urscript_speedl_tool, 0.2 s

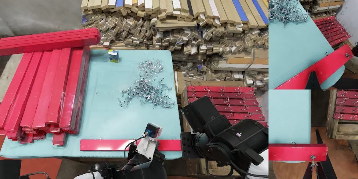R 174 519 89, 0 99 16, 100 0 0, 10. L 71 539 92, 53 60 60, 83 -23 -50, 0. Camera 569, 0 88 48, 100 0 0

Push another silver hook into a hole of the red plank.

speedl(in_tool([0.000, -0.002, -0.005, 0.00, 0.00, 0.00]), a=5) # right
rq_move(255) # right
speedl(in_tool([0.009, 0.004, -0.054, -0.01, 0.02, -0.01]), a=5) # left
rq_move(255) # left
